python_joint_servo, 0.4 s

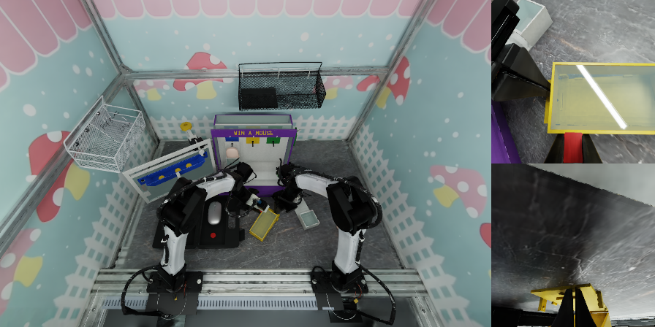R joints 26 113 72 -51 -23 82, 278 -100 17, -19 34 -92, -84 -54 -2, 0. L joints -35 117 78 -40 42 92, 273 -18 51, -25 -63 -74, -79 57 -23, 16. Camera -126 37 881, 62 1 -78, 0 -100 -1
right.servo_j([0.450, 1.966, 1.253, -0.892, -0.397, 1.430])
right.gripper.move(0.000)
left.servo_j([-0.615, 2.033, 1.366, -0.699, 0.725, 1.613])
left.gripper.move(0.016)

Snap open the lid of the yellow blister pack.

right.servo_j([0.455, 1.982, 1.251, -0.886, -0.378, 1.431])
left.servo_j([-0.602, 1.724, 0.992, -0.199, 0.762, 1.664])
left.gripper.move(0.000)
